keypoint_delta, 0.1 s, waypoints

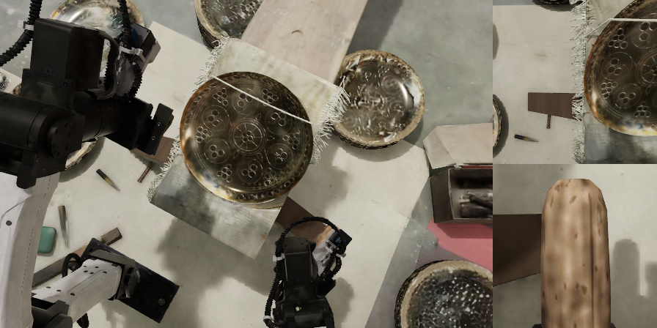R 131 870 -2, 27 88 38, 75 5 -66, 35. L -157 571 218, 23 88 42, 88 0 -47, 94. Camera 1039, 0 98 22, 100 0 0

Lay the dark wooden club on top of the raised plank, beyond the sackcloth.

R517469543495495508493497522 L500500500
